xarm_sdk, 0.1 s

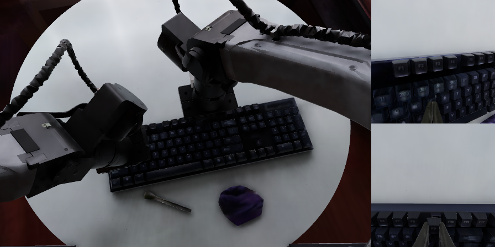R 298 -46 44, 5 1 -100, 19 -98 0, 15. L 222 85 43, 28 -29 -92, 17 -92 34, 2. Camera 65 -1 555, 38 -1 -92, -1 -100 1
right.set_servo_cartesian([297.8, -46.2, 44.2, 179.8, -3.1, 11.2])
right.set_gripper_position(135)
left.set_servo_cartesian([221.9, 85.5, 42.7, 159.6, -12.3, 14.8])
left.set_gripper_position(19)

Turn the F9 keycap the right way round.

right.set_servo_cartesian([299.0, -47.0, 47.1, 179.8, -3.6, 11.2])
right.set_gripper_position(76)
left.set_servo_cartesian([208.7, 99.3, 19.8, 164.8, -9.6, 13.9])
left.set_gripper_position(11)
